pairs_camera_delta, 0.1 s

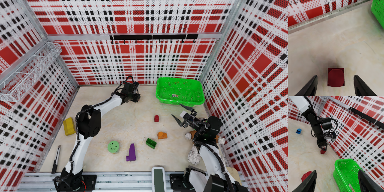R 188 83 660, -70 -54 46, 59 -81 -5, 68. L -64 -2 965, 34 -4 94, 89 35 -31, 58. Camera 805, -1 -64 -77

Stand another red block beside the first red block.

R: grip=+1 | L: position x=+2 y=+17 z=+25 rotation rx=-2.2 ry=-1.0 rz=+0.3 grip=+1
